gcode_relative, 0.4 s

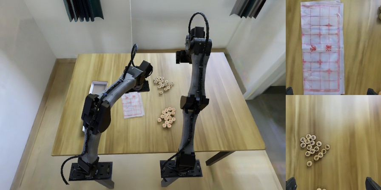R 509 -285 284, 52 -3 -85, -3 -100 1, 92. L 410 -6 156, 39 4 -92, 10 -99 -1, 92. Camera -157 -13 932, 56 -3 -83, -3 -100 2

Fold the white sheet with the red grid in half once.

T1 G91 G1 X-0.9 Y0.8 Z1.6 A0.1 B-0.3 C0.2 S93.2
T2 G91 G1 X0.0 Y0.0 Z0.0 A0.0 B0.0 C0.0 S93.1
